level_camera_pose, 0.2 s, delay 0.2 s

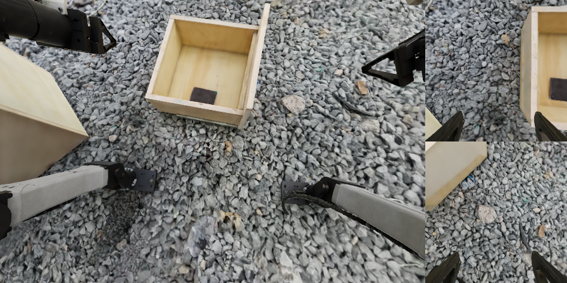R 318 277 216, -18 88 45, 85 -8 51, 80. L -287 303 306, 6 84 53, 99 3 -16, 79. Camera 557, -5 98 20, 100 5 0
R579569304482588545585492551080 L428576326506584553599503484079

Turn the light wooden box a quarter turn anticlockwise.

done
